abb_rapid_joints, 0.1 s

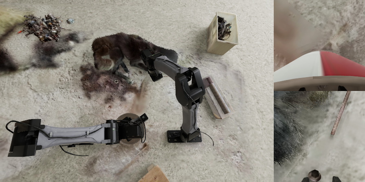R joints 27 125 92 -57 20 94, 386 -171 20, 14 -29 -95, -92 -39 -1, 29. L joints -87 84 53 -36 -11 -27, 56 -13 86, 23 -36 -90, -84 -53 0, 40. Camera -8 1 818, 34 -4 -94, -2 -100 4
T_ROB_R: MoveAbsJ [27.1,124.6,92.3,-57.3,19.6,93.7], vmax, fine, tool0;
T_ROB_R: g_MoveTo 29.3;
T_ROB_L: MoveAbsJ [-87.1,83.9,52.6,-35.7,-11.3,-27.1], vmax, fine, tool0;
T_ROB_L: g_MoveTo 39.7;

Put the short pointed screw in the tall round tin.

T_ROB_R: MoveAbsJ [27.0,126.3,90.8,-56.6,16.2,94.1], vmax, fine, tool0;
T_ROB_R: g_MoveTo 22.4;
T_ROB_L: g_MoveTo 40.6;
